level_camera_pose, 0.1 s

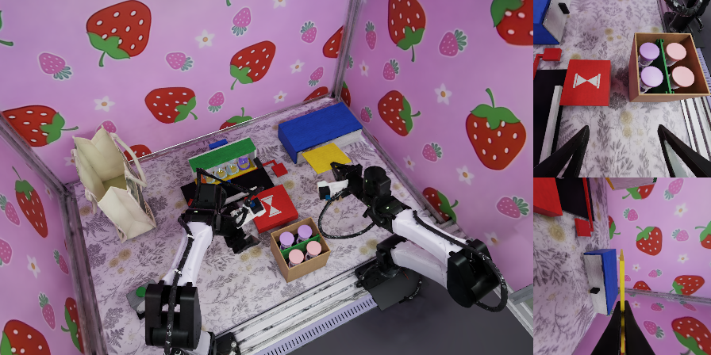R 210 909 649, -51 23 83, -9 -97 22, 3. L -54 945 449, 61 75 26, 41 -2 -91, 89. Camera 1096, 0 83 56, 100 1 0
R553727412449523583491403522003 L486736362561575526541498409089

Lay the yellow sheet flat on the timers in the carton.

R553727412449523583491403522000 L480741363561574530541502409090
